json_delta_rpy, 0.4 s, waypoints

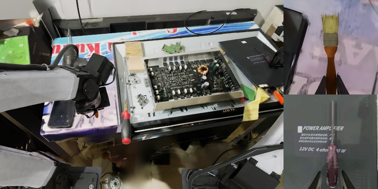R 429 -500 54, 32 13 -94, 28 -96 -4, 30. L 255 177 18, 36 17 -92, 35 -94 -4, 16. Camera -72 -1 554, 57 2 -82, 2 -100 -1

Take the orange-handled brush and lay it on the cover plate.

{"right": {"position": {"x": -10.4, "y": 44.5, "z": 73.4}, "rotation": {"roll": 12.4, "pitch": -5.1, "yaw": -4.2}, "grip": 0.40}, "left": {"position": {"x": 10.7, "y": -20.2, "z": 100.6}, "rotation": {"roll": -8.2, "pitch": -2.0, "yaw": -2.1}, "grip": 0.00}}
